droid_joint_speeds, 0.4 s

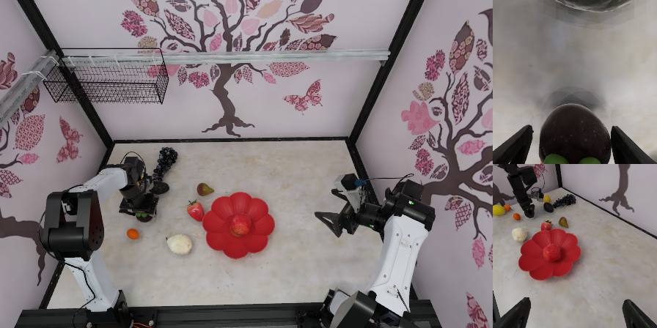R joints -35 64 65 -79 -64 -76, 236 -286 275, 58 68 -44, 75 -66 -2, 92. L joints 1 111 77 -56 0 6, 351 312 35, 0 1 -100, -9 -100 -1, 75. Camera -126 -54 888, 64 -1 -77, -2 -100 0

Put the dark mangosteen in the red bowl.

[0.00, 0.00, 0.00, 0.00, 0.00, 0.00, 0.01, 0.00, 0.00, -0.01, 0.01, 0.00, 0.01, 0.37]
